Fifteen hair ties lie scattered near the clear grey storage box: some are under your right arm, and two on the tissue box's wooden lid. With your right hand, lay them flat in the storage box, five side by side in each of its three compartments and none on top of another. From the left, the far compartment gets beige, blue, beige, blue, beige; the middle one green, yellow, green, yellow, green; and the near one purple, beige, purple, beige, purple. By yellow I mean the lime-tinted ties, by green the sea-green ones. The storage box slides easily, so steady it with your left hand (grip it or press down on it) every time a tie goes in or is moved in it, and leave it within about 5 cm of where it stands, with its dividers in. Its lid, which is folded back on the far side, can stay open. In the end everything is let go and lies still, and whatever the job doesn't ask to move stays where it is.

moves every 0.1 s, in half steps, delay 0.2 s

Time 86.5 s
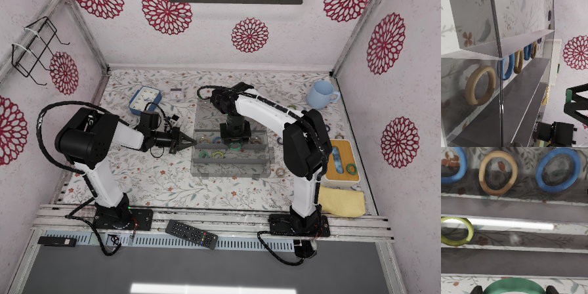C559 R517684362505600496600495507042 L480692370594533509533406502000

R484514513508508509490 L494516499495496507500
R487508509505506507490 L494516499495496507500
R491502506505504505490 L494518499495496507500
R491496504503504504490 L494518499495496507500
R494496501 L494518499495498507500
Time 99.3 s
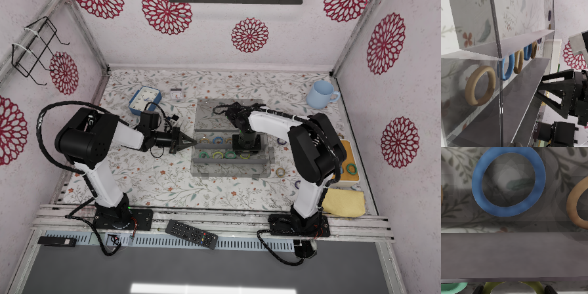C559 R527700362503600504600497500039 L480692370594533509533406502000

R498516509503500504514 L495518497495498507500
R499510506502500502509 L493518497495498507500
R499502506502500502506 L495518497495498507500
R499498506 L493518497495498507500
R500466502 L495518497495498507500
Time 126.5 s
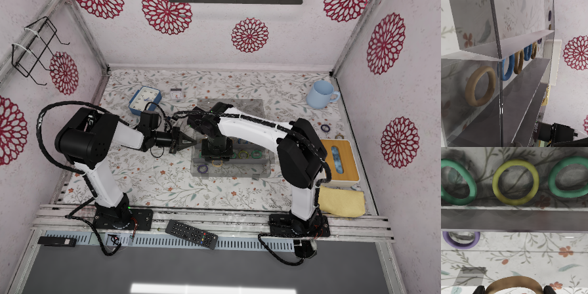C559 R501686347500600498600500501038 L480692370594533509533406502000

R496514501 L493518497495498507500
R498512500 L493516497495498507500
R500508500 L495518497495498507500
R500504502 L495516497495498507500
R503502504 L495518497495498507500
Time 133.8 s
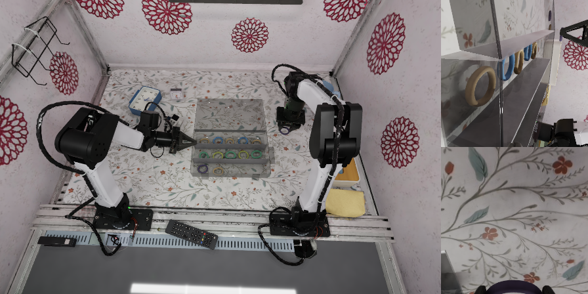C559 R567687385501600502599500487037 L480692370594534509533406502000

R368474389494492499490 L495518497495498507500
R368486387496496499490 L493518497495498507500
R372490397498500498490 L495518497495498507500
R373490403500502500490 L493518497495498507500
R376492406500504500490 L495516497495498507500
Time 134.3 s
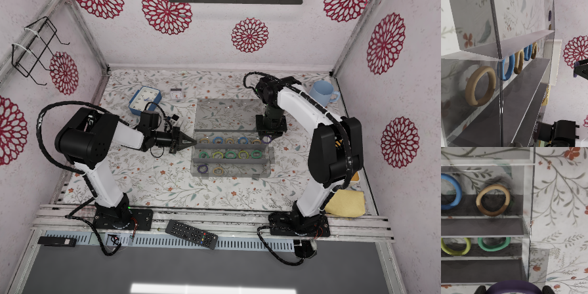C559 R543679366501600499600499499037 L480692370594534509534406502000

R382494409500508500490 L493518497495498507500
R404506429502510500490 L495518495495498507500
R427518451502512500490 L493518497495498507500
R458530482502514500490 L495518497495498507500
R475540499502514498490 L493516497495498507500
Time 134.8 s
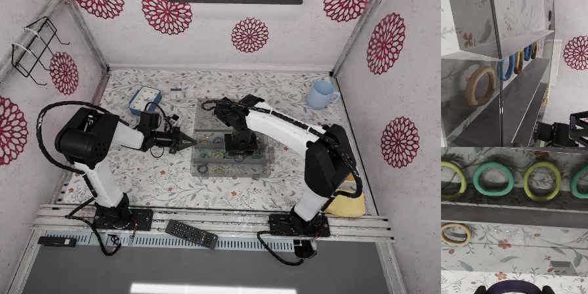C559 R518680348501600499600499506037 L480692370594534509534406502000

R487546507500510498490 L495516497495498507500
R487544509502506498490 L493518497495498507500
R487530507 L495518497495498507500
R489518506 L493516497495498507500
R493510504 L495516497495498507500
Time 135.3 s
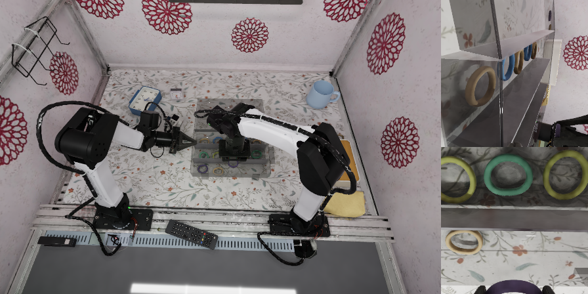C559 R515686347501600498600499501037 L480692370594534509534406502000

R494508501 L493518497495498507500
R496508499 L495518497495498507500
R498506498 L493518497495498507500
R498506498 L495518497495498507500
L493518497495498507500
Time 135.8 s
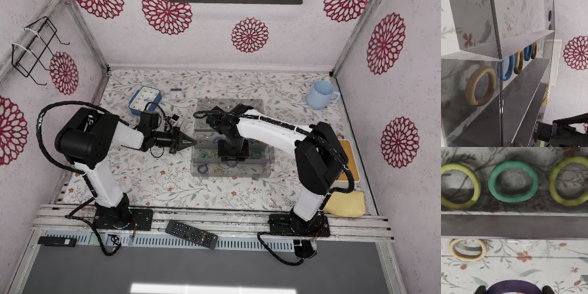C559 R514687348500600499600500501037 L480692370594534509534406502000

L495518495495498507500
L493518497495498507500
L495518497495498507500
L493516497495498507500
L495518497495498507500
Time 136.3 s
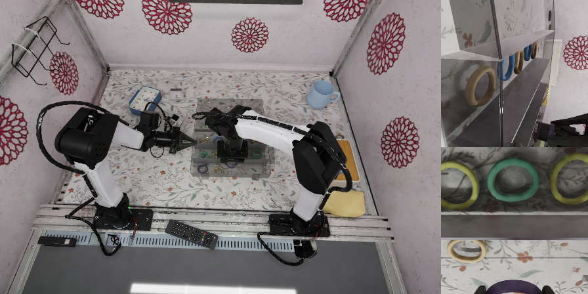C559 R514688347501600499600499500037 L480692370594534509534406502000

L493518497495496507500
R500522500 L495516497495498507500
R500544498 L493518497495498507500
R502566498 L493518497495496507500
R500574498 L493518497495498507500
R494560503 L495518497495498507500
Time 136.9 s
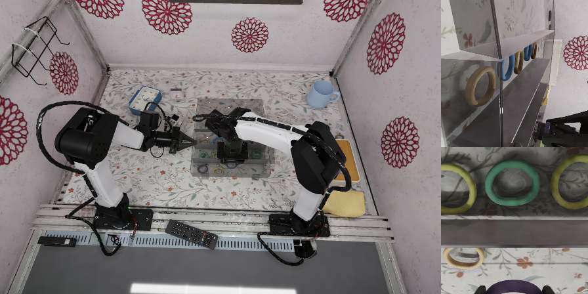C559 R515693347503600499600497500037 L480692370594534509534406502000

R491546508503500506490 L493518497495498507500
R491530508503500506490 L493518497495498507500
R495526505 L493518497495498507500
R498518502501500504514 L495518495495498507500
R500512500500500502508 L495518495495498507500
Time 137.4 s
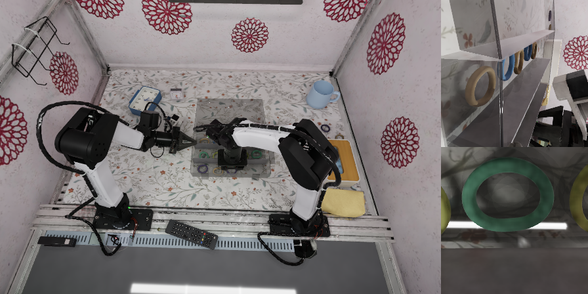C559 R514702347502600499600498500037 L480692370594534509534406502000

R500504500500500502505 L495518495495498507500
L493518497495498507500
R504470497 L493518497495496507500
R503438495 L493518497495498507500
R523404504 L495518495495498507500
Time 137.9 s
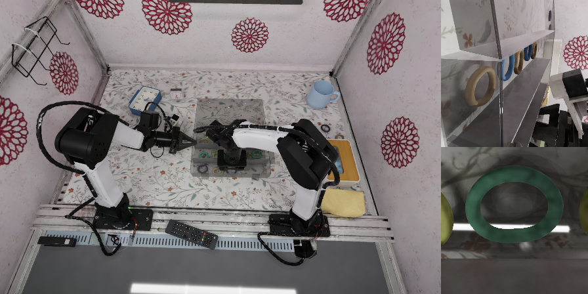C559 R514703347501600500600499500045 L480692370594534509534406502000

R537376513 L493516497495498507500
R587392526 L495518495495498507500
R633422535 L493518497495498507500
R664458537 L495518495495498507500
R673482531493492497500 L493516497495498507500
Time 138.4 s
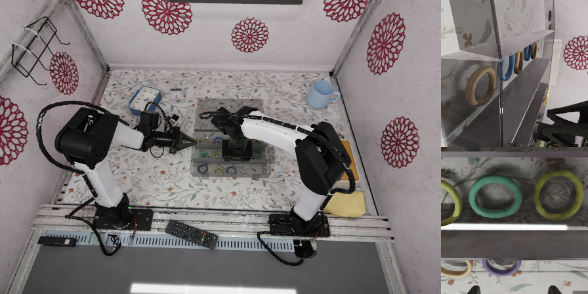C559 R520689351500600501600500498045 L480692370594534509534406502000

R669490530495486497500 L495516497495498507500
R662490535498484500500 L493518497495498507500
R659488540500480502500 L495518497495498507500
R659488542502480502500 L493516497495498507500
R658488544502478502500 L495518497495498507500
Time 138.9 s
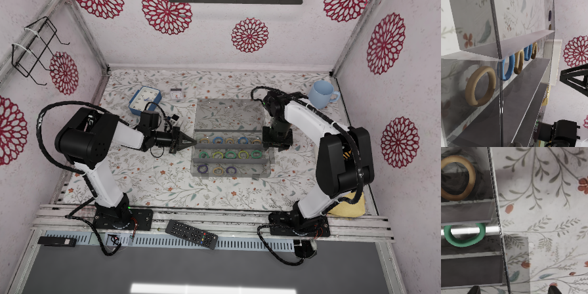C559 R556686361501600498600499491045 L480692370594534509534406502000

R655488553502478502500 L493518497495498507500
R654490555502478502500 L495518497495498507500
R655490553502480502500 L493518497495498507500
R655490551500482502500 L495516497495498507500
R656490549500482502500 L493516497495498507500
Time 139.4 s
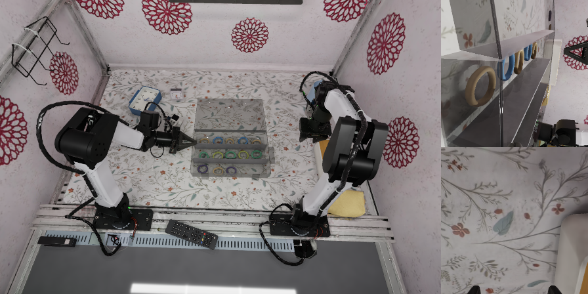C559 R589686371501600499600499492045 L480692370594534509534406502000

R652494548500484502500 L495518497495498507500
R647498540498484502500 L493518497495498507500
R608520530496486503500 L495518497495498507500
R573540520497488505500 L493516497495498507500
R531548504495490505500 L495518497495498507500
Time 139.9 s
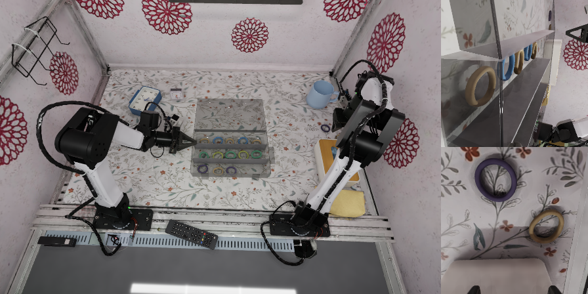C559 R623687383502600501600498494045 L480692370594534509534406502000

R512542508499490504500 L493518497495498507500
R508532511504494501500 L495516497495498507500
R508532511504496501500 L493516497495498507500
R505528505 L495516497495498507500
R505520503 L493518497495496507500
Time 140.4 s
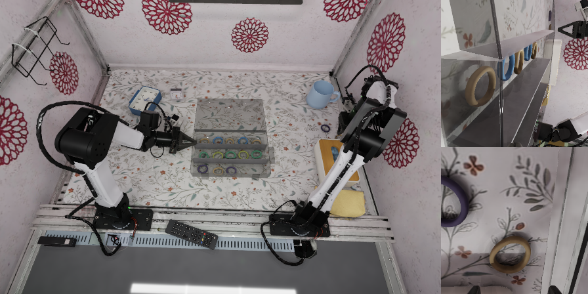C559 R630695385502600498600498498045 L480692370594534509534406502000

R502512500 L495518495495498507500
R500506498 L493516497495496507500
R499506496 L493516497495496507500
R499506496 L493518497495496507500
R498504498 L493518497495496507500
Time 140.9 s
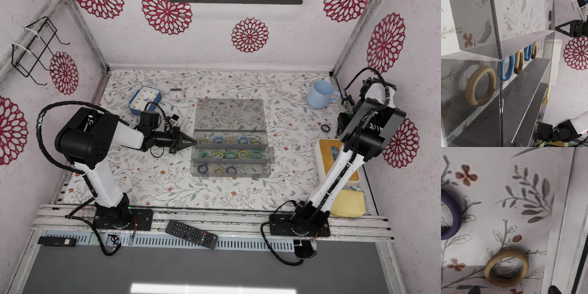C559 R630697386502600499600498498045 L480692370594534509534406502000

R498504498 L493518497495496507500
L493518497495496507500
L493518497495496507500
L493516497495496507500
L493516497495496507500
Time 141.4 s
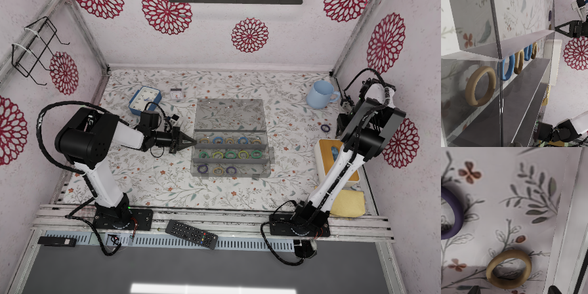C559 R630698385501600498600499500045 L480692370594534509534406502000

L493516497495496507500
L493516497495496507500
R499514504500500500506 L493518497495496507500
R498528509500500500506 L493518497495496507500
R497536507 L493518497495496507500
R497536507 L493518497495496507500
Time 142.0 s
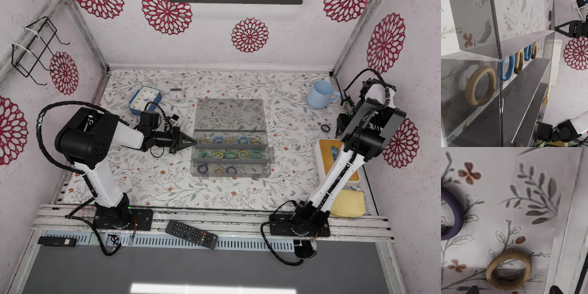C559 R630699385501600499600499500048 L480692370594534509534406502000

R499534506 L493516497495496507500
R500534508 L493518497495496507500
R502526508504500497473 L493516497495496507500
R499524506502500500473 L493518497495496507500
R495524505500500502485 L493518497495496507500
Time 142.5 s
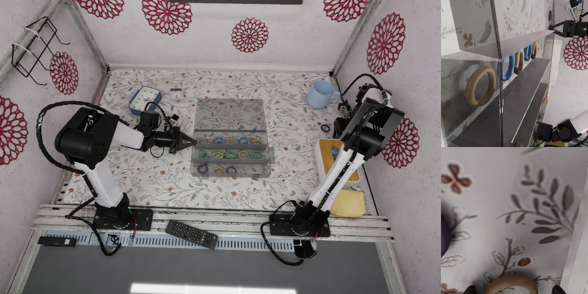C559 R630704385500600498600500499044 L480692370594534509534406502000

R494522503500500502489 L493518497495496507500
R496490503500500502489 L493518497495496507500
R496458503500500502489 L493518497495496507500
R494408503 L493518497495496507500
R495362505 L493518497495496507500
R468354492 L493516497495496507500
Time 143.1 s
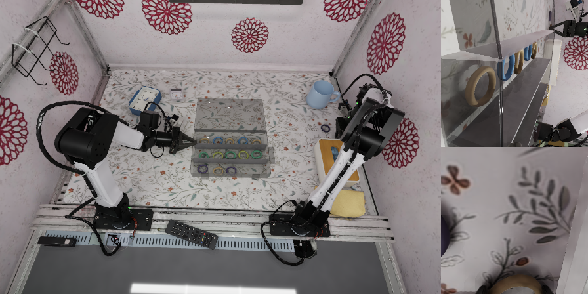C559 R630703385500600498600500499035 L480692370594534509534406502000

R435366470 L493518497495496507500
R382402442 L493516497495496507500
R346426434 L493518497495496507500
R330450432 L493518497495496507500
R335462441506504497490 L493516497495496507500
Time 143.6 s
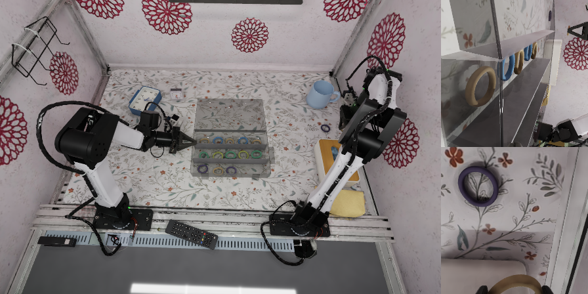C559 R622684382500600498600500501035 L480692370594534509534406502000

R346470451509508494490 L493516497495496507500
R350476452511510494490 L493518497495496507500
R350476454513510495490 L493518497495496507500
R350478452513512495490 L493518497495496507500
R350478450512514498490 L493518497495496507500
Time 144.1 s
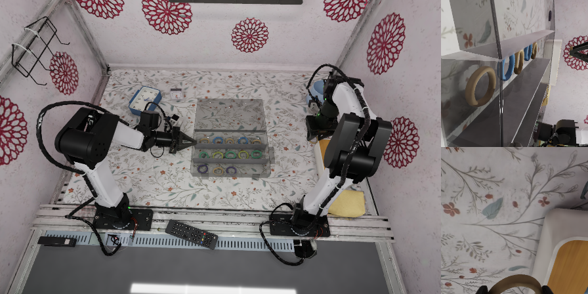C559 R584681367500600494600500506035 L480692370594534509534406502000

R349480448510516498490 L493518497495496507500
R351482446510518500490 L493518497495496507500
R350484444508518500490 L493518497495496507500
R354484443508520500490 L493516497495496507500
R357484445508520500490 L493516497495496507500
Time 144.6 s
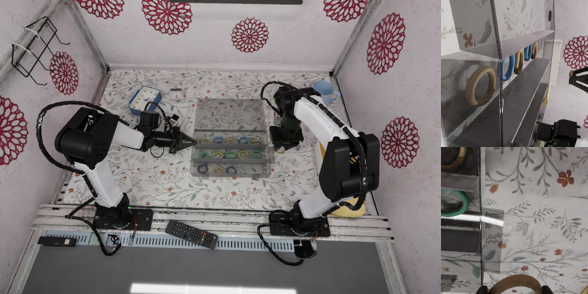C559 R555681356502600496600499509035 L480692370594534509534406502000

R384496460508522500490 L493518497495496507500
R406508478509522502490 L493518497495496507500
R444518503509520502490 L493516497495496507500
R467522517511516504490 L493518497495496507500
R480524520511512504490 L493518497495496507500
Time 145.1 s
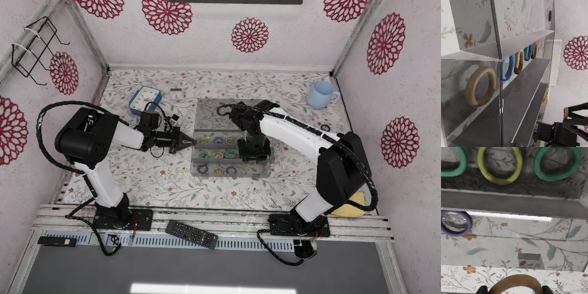C559 R530683345502600495600498507035 L480692370594534509534406502000

R487530515509508502490 L493518497495496507500
R488520513506504501490 L493516497495496507500
R490506510506502501490 L493516497495496507500
R491496508508502500490 L493518497495496507500
R493492505506502501490 L493518497495496507500
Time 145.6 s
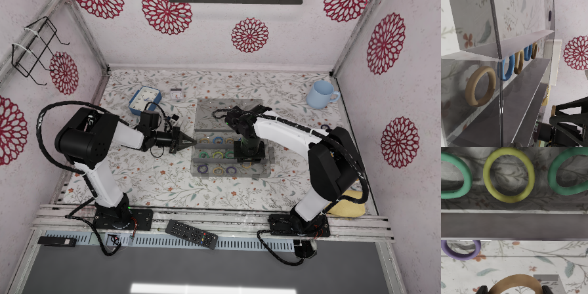C559 R527689347501600496600499501035 L480692370594534509534406502000

R494492503506502501490 L493518497495496507500
R496492503506500501490 L493518497495496507500
R496492503506500501490 L493518497495496507500
R499492504 L493516497495496507500
R501492504 L493518497495496507500
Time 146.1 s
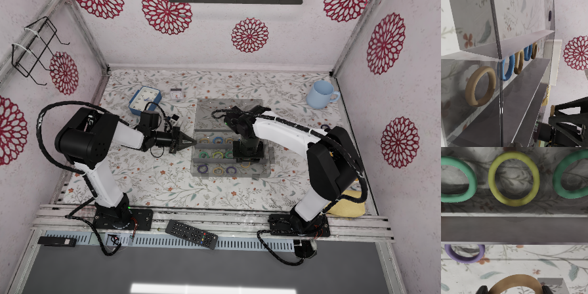C559 R527689347501600497600499500035 L480692370594534509534406502000

R503492504 L493516497495496507500
R500492502 L493516497495496507500
R500494502 L493518497495496507500
L493518497495496507500
L493518497495496507500
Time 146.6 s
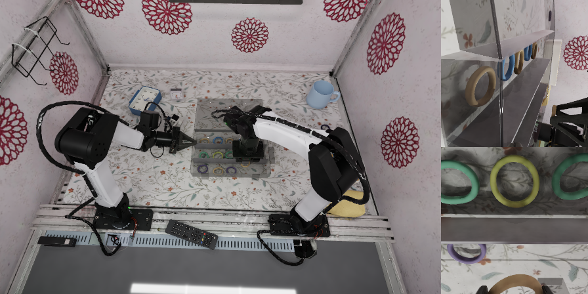C559 R526688348501600499600499500035 L480692370594534509534406502000

L493518497495496507500
R496524503 L493516497495496507500
R495546505 L493518497495496507500
R495568505 L493518497495496507500
R494580503 L493518497495496507500
R493572505 L493516497495496507500
